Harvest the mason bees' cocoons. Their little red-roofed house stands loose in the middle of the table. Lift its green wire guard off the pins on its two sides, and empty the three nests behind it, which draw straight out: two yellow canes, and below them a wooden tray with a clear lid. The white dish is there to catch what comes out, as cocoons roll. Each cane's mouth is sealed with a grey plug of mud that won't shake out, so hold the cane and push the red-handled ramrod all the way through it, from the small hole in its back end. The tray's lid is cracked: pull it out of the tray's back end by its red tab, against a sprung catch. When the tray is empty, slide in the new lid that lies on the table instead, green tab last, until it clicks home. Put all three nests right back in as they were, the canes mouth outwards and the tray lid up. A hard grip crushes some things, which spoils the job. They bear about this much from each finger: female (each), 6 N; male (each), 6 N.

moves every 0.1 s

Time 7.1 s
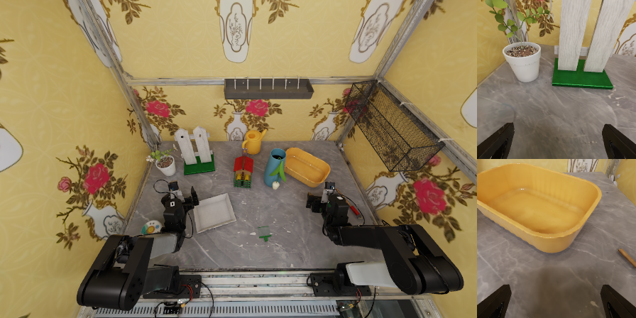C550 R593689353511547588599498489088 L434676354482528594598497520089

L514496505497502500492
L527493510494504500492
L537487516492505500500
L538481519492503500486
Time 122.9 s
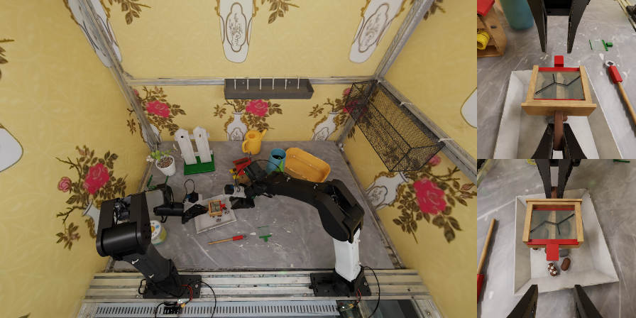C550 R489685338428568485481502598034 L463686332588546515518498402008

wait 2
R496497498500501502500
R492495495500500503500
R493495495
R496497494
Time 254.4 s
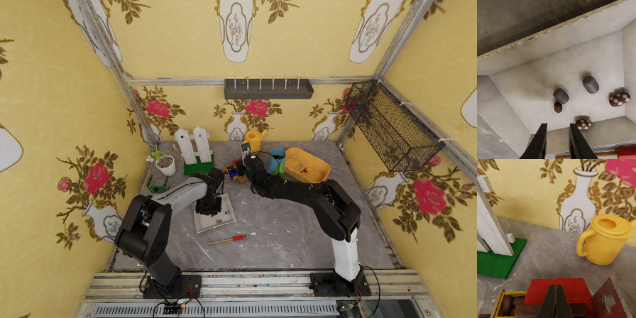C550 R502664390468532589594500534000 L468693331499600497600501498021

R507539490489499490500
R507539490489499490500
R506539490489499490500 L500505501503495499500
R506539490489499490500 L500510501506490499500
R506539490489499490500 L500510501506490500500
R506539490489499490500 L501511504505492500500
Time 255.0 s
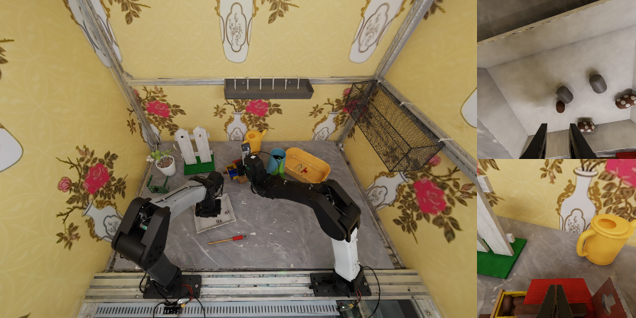C550 R502664390468532589594500534000 L467695330499600500600501504021

R506539490489499490500 L502510508505495500500
R506539490489499490500 L501511507504496500500
R506539490489499490500 L500512505503497500500
R506539490489499490500 L500513504
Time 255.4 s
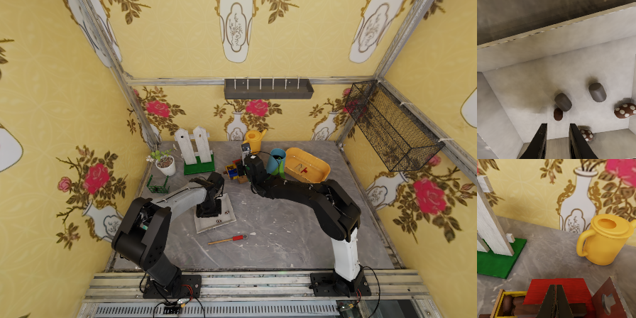C550 R502664390468532589594500534000 L468696331500600503600500508021

R506539490489499490500 L500514504
R506539490489499490500 L499512503
R506539490489499490500 L499510503
R506539490489499490500 L499509502
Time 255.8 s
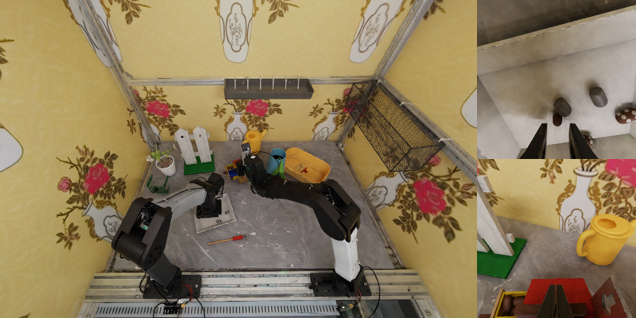C550 R502664390468532589594500534000 L468697331501600504600499508021

R506539490489499490500 L499509502
R506539490489499490500 L498509501
R506539490489499490500 L498508500
R506539490489499490500 L498506499
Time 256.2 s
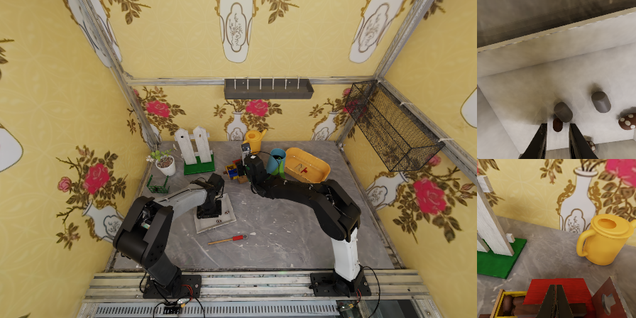C550 R502664390468532589594500534000 L468699331500600504600499508021

R506539490489499490500 L499503501
R506539490489499490500
R506539490489499490500
R506539490489499490500
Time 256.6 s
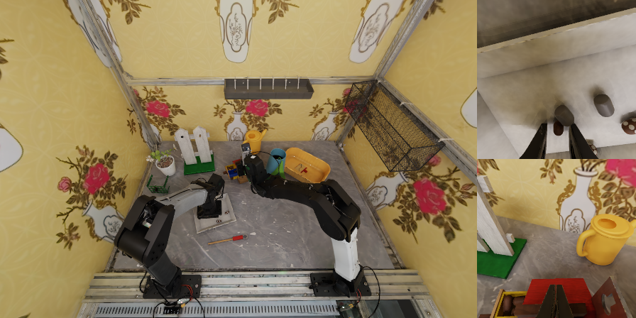C550 R502664390468532589594500534000 L468700331500600504600500508021

R506539490489499490500
R506539490489499490500 L501499500499500500489
R506539490489499490500 L500499500500500500489
R507539490489499490500 L500499500500500500493
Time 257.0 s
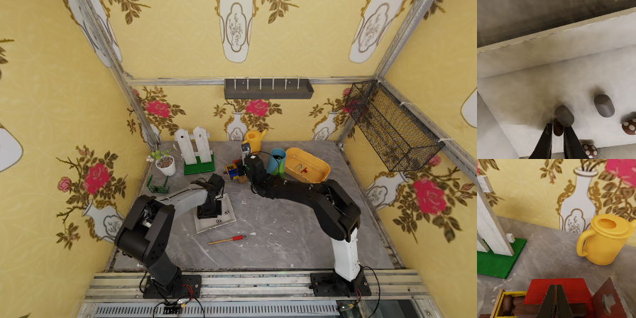C550 R502664390468532589594500534000 L468700331500600504600500508010

R507539490489499490500
R506539490489499490500
R506539490489499490500
R506539490489499490500 L500484500
R506539490489499490500 L500470500
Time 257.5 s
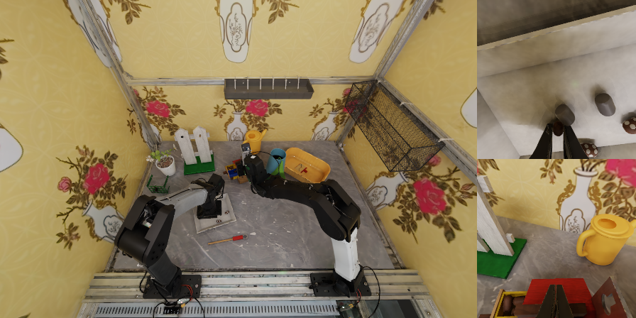C550 R502664390468532589594500534000 L467699331499600503600501508010

R506539490489499490500 L504459509504506496500
R506539490489499490500 L507454518509511491500
R506539490489499490500 L510460525512516488500
R506539490489499490500 L511467530513518486500
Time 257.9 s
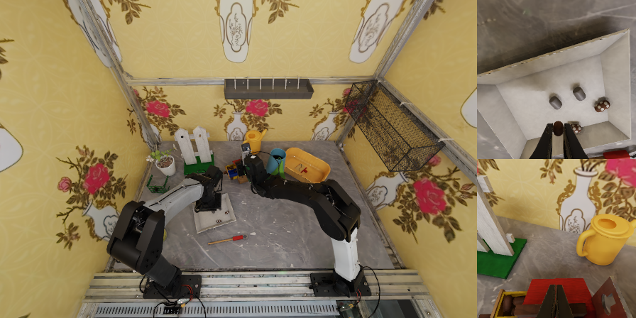C550 R502664390468532589594500534000 L469688337505599510600495501010

R506539490489499490500 L512472535513520485500
R506539490489499490500 L515472540515522483500
R506539490489499490500 L517470546517523482500
R506539490489499490500 L518471548518524482500
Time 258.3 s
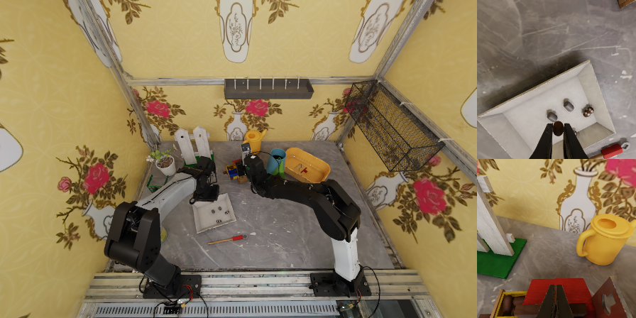C550 R502664390468532589594500534000 L470682347520596518597483484010

R506538490489499490500 L520473547518524483500
R506539490489499490500 L521474546518524483500
R506539490489499490500 L523472545519525483500
R506539490489499490500 L524469545520525483500
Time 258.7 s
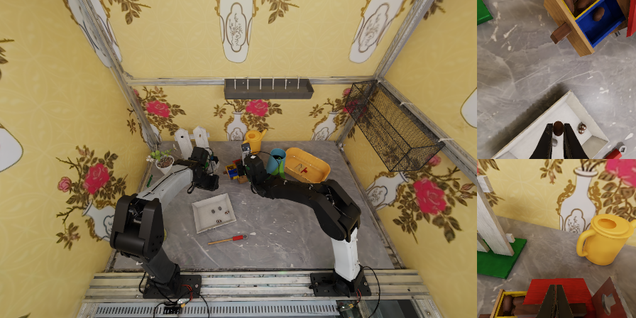C550 R502664390468532589594500534000 L473677359536590525589474463010

R506539490489499490500 L527469544520525483500
R506539490489499490500 L529469540520524483500
R507539490489499490500 L525475530516519486500
R506539490489499490500 L523478525515517487500
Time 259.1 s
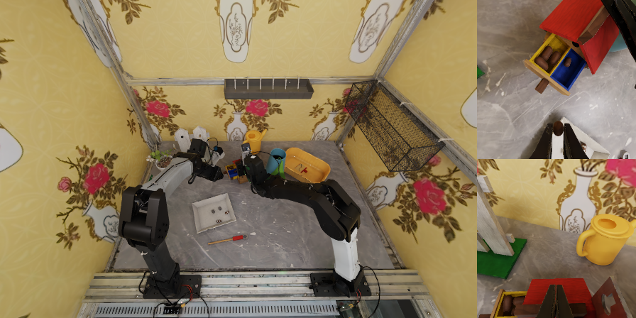C550 R502664390468532589594500534000 L479672369551582527578470445010

R506539490489499490500 L522480523515515488500
R506539490489499490500 L521480524515515488500
R506539490489499490500 L518481521514513490500
R506539490489499490500 L517483519513512490500
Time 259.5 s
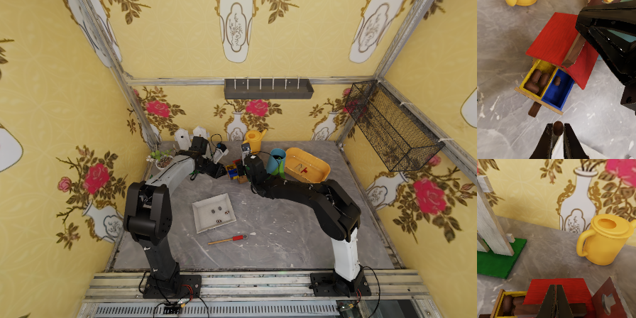C550 R502664390468532589594500534000 L483671373559576528570469435010

R506539490489499490500 L515486517512511490500
R506539490489499490500 L514488516512510490500
R506539490489499490500 L513490515511509491500
R506538490489499490500 L513489515512509491500
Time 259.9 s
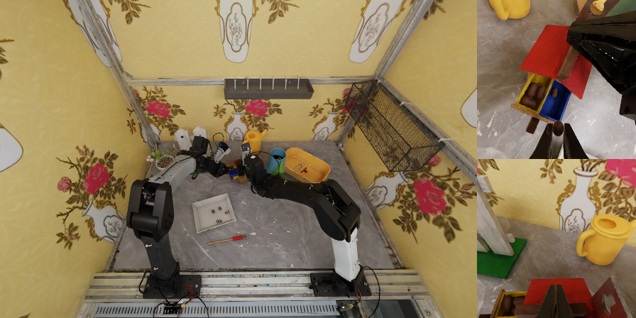C550 R502664390468532589594500534000 L486671375564572527564469430010

R507539490489499490500 L513489514512509491500
R507539490489499490500 L511490513511509492500
R506539490489499490500 L509489510509507493500
R506539490489499490500 L507489508507506494500
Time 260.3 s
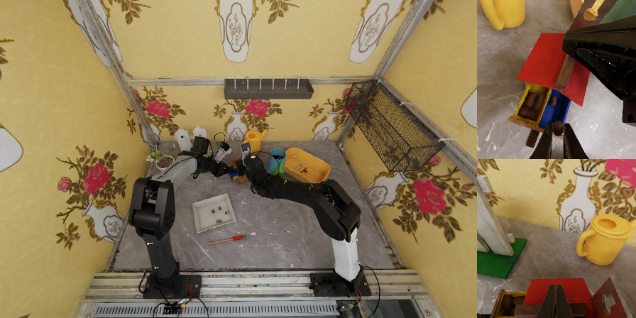C550 R502664390468532589594500534000 L487672377567569527560470426010

R506539490489499490500 L506488508507505495500
R506539490489499490500 L505488508507504495500
R506539490489499490500 L505488508506504495500
R506539490489499490500 L504489507506503495500
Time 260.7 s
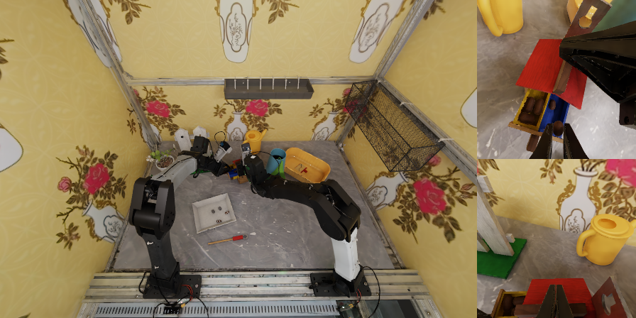C550 R502664390468532589594500534000 L488670378570566528558471424010

R506539490489499490500 L503492505504502497500
R506539490489499490500 L502496502
R506539490489499490500
R506539490489499490500
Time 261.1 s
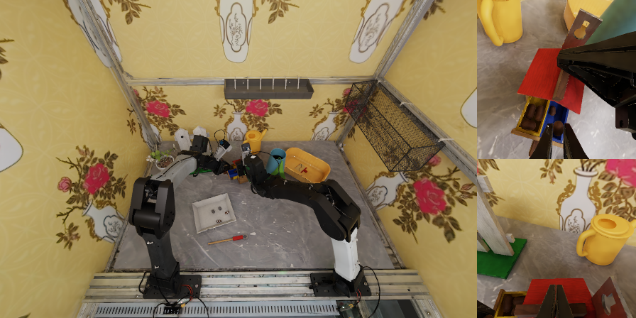C550 R502664390468532589594500534000 L489669379572563529556472422010

R506539490489499490500
R506539490489499490500
R506539490489499490500 L500505499
R506539490489499490500 L500509499
R506539490489499490500 L500512499
R506539490489499490500 L500514498
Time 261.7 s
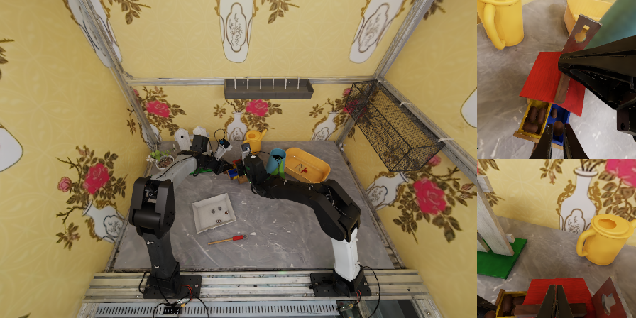C550 R502664390468532589594500534000 L489668380572563530556473421010

R506539490489499490500 L500518496
R507539490489499490500 L499521495497500501500
R507539490489499490500 L499522494497500501500
R506539490489499490500 L499520494497500501500
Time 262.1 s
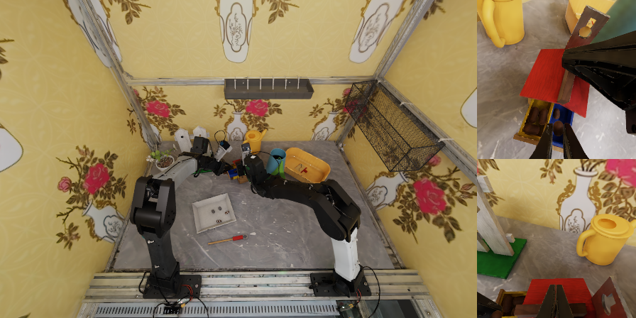C550 R502664390468532589594500534000 L489671380572562530556474421010

R506539489489499490500 L499516494497500501500
R506539490489499490500 L499513495
R506539490489499490500 L499511494
R506539490489499490500 L499512494497500501500
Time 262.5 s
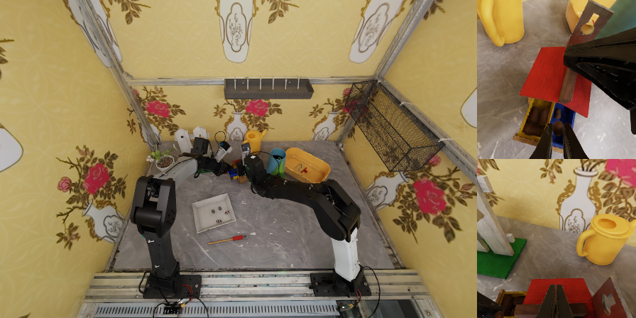C550 R502664390468532589594500534000 L489672380572562530556474421010

R506539490489499490500 L499512494497500501500
R507539490489499490500 L499511494497500501500
R507539490489499490500 L499510495497500501500
R506539490489499490500 L500507496
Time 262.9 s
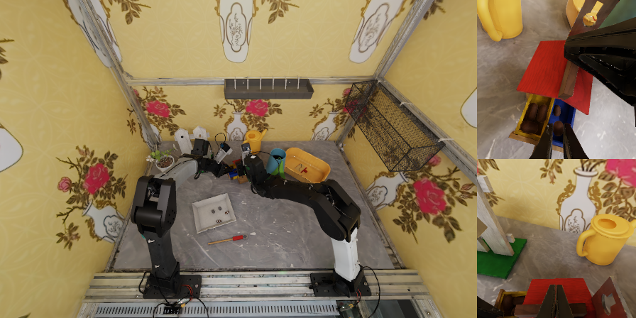C550 R502664390468532589594500534000 L489674379572563529556473422010

R506539490489499490500 L500504498
R506539490489499490500 L500502498
R506539490489499490500
R506539490489499490500
R506539490489499490500
R506539490489499490500
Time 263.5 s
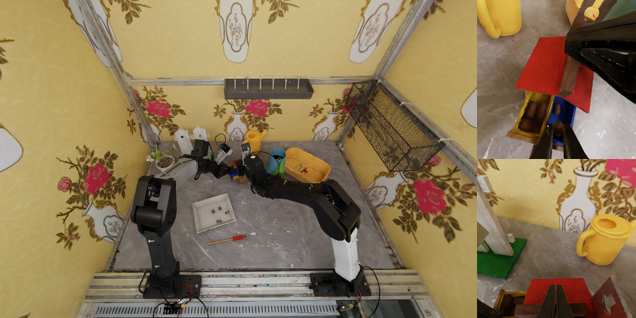C550 R502664390468532589594500534000 L489675379572564528556472422010

R506539490489499490500 L500500500500499500512
R506539490489499490500 L499500500500499500512
R506539490489499490500 L499499501500499500508
R506539490489499490500 L499498501
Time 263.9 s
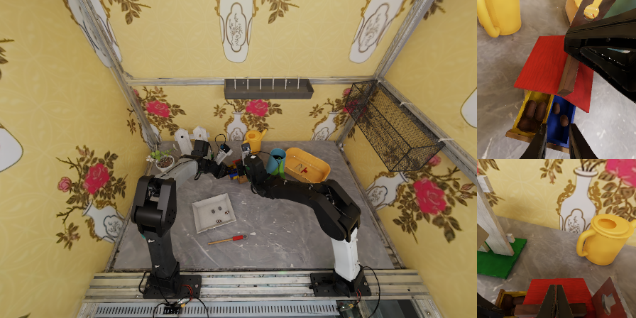C550 R502664390468532589594500534000 L489675378572564528556472422021

R506539490489499490500 L500498501
R506539490489499490500
R506539490489499490500 L495486500
R506539490489499490500 L490474498501500500500
